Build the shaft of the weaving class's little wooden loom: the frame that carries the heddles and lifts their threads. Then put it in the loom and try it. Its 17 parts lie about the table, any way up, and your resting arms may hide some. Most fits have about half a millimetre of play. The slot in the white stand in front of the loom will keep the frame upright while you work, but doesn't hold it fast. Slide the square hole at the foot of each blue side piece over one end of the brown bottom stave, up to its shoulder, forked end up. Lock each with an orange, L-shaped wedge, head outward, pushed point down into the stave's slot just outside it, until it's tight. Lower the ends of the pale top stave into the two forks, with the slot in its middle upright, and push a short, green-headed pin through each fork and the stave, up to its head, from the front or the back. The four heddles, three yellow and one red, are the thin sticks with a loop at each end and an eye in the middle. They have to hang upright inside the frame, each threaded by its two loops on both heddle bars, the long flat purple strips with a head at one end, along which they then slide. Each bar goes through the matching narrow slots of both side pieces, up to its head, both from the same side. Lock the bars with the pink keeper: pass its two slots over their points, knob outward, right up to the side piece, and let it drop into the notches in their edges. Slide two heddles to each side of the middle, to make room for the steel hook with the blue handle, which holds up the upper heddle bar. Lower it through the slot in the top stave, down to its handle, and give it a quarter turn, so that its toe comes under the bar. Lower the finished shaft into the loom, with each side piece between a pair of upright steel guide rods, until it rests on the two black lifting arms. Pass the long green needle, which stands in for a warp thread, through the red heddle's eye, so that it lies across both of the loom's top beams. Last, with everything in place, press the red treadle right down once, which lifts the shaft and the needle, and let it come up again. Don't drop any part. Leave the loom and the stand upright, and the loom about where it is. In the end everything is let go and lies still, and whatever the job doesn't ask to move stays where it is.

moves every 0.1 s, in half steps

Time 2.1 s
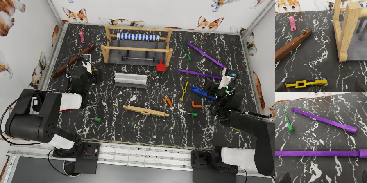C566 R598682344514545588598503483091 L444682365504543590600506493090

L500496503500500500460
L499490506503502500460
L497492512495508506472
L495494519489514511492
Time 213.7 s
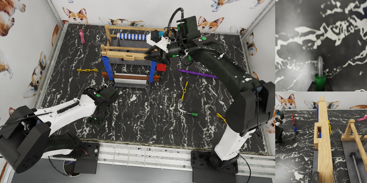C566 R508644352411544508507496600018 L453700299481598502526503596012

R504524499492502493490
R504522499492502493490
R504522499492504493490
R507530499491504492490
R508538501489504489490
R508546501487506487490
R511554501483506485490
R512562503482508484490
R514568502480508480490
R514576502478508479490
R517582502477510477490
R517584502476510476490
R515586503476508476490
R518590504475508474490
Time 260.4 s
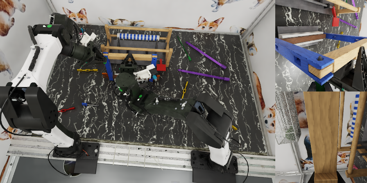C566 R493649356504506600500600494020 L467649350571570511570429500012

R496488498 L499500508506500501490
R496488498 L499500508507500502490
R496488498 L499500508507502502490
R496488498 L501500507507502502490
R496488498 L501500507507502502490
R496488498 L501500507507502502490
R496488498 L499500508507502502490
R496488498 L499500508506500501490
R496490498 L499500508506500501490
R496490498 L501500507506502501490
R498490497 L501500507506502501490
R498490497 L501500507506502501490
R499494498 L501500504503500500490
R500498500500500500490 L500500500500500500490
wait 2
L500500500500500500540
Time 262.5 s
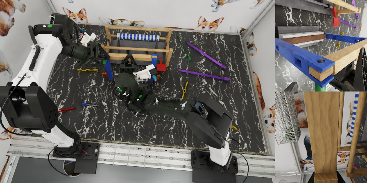C566 R493649356504507600500600493020 L467649350571570511570429500060

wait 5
L498496497500500497500
L496494495
R501498502500500500540 L488486491499502496500
R501498502500500500540 L479478486
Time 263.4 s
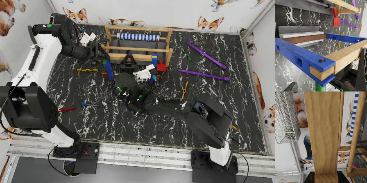C566 R493649356504507600500600493042 L466649350570570512570429501060

R501498502500500500540 L475468474498502507500
R503498500501500502512 L479466463496502518500
R505490494502502503506 L495486461494498528500
R510484487503504508500 L505506464494492535500
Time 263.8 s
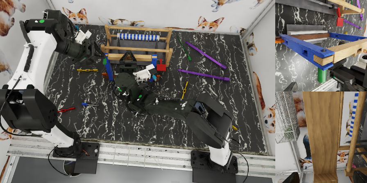C566 R493649356503507600500600493068 L463645348564576512576435502060

R512484470503504508500 L512512463497488538500
R513490455502506506500 L509514470501484540500
R512498437499504496500 L503512478505480539500
R512504427497500490500 L498510484509476538500
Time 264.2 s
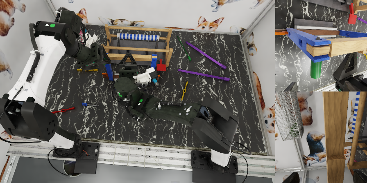C566 R492645349501506600499600494068 L467647344549586514587450505060

R512502440497494482500 L494508489510476533500
R511500459496488478500 L491504495511478524500
R507500477495484474500 L490500497512480521500
R502506480492480471500 L493500498512482519500
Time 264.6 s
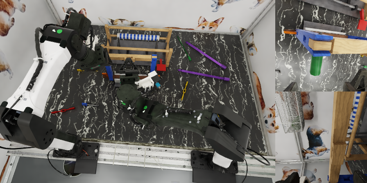C566 R493642342495507600506600493068 L468647343536591521592461510060

R509506483490474465500 L498496494515480519500
R519506485491472459500 L499492493520476520500
R524506482491468456500 L501486494526472520500
R521506478493464455500 L499480498530468519500
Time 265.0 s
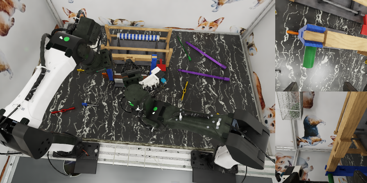C566 R495638338481512598522597492068 L471646340526591531594468514060

R522518480492464451500 L497474502532464515500
R521528481492466448500 L494472505535462513500
R522540486493468445500 L495468506539460508500
R527548489493472442500 L496464508542460505500
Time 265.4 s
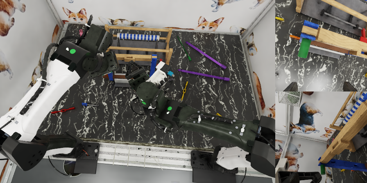C566 R498637335469519593542590495068 L473643339516587547593471521060

R531556494495474441500 L499458511544458498500
R535558496495476441500 L500454513546456494500
R536560497495476441500 L500454513549456488485
R539560498495478441500 L500452513549456485485
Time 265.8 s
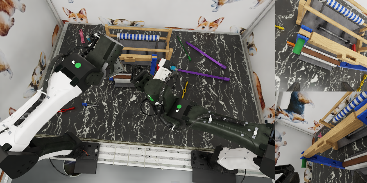C566 R504642335465530589564577500068 L477638339510576564589464529050

R542560498495478441470 L500452513550458479491
R543562500495480441470 L501450514550458476500
R547564502495480441484 L501452512548460473500
R548566500495480441500 L503452510548460470500
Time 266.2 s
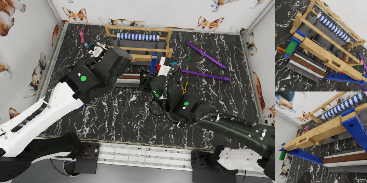C566 R510647335465541585582558506039 L480633339506561579580449533046

R552566498493480442500 L505456509547462466500
R553564497491478443500 L503458508546464464500
R553564497491478443500 L507468509542464462500
R556564497491478443500 L513476510542466462500
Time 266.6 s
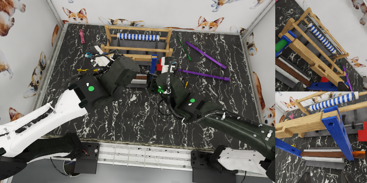C566 R517653335469552580593535513039 L484630339503545589566432532046

R556566494490476445500 L515484509539466459500
R559566492488476446500 L515494509538466461500
R560564489487474447500 L514506512537468459500
R561562488487474447500 L514514512537468456500
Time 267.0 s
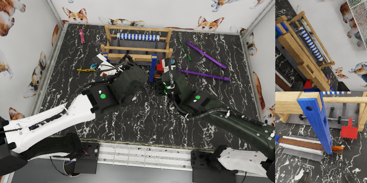C566 R525660335475562574597513523039 L489632340498531595549417527046

R562562485485472448500 L510526513536468455500
R562564482484472449500 L508534514536468452500
R562562479482472451500 L500540510535468450500
R564562478480470452500 L492542506534470449500
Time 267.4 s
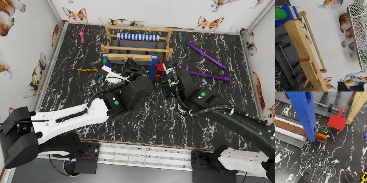C566 R534666333481572566594493535039 L492641342491519598530407521046

R566560474479468453500 L483538501534472449500
R566560471477468454500 L474536495532472447500
R565558467474466457500 L475522507528478455500
R566556464472464458500 L479508519523482462500
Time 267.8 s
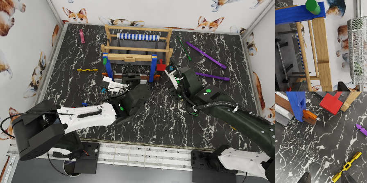C566 R543672330488581557584478549039 L491649343484509598510401511046

R565556460471464459500 L484494518516488472500
R564554455471462462500 L482490509511492481500
R560550451467460465500 L483494501507494489500
R562550447467460467500 L486500498505496496500
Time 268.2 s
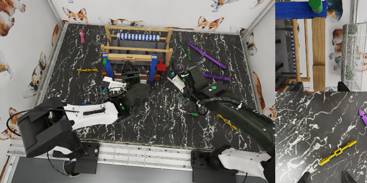C566 R553677326494589545570472565039 L491647345482505598499400505046

R561548442464458470500 L486504498
R561546438462458474500 L485508497
R557544433462456477500 L485510497498496504500
R555542427458456479500 L485512497498496507500
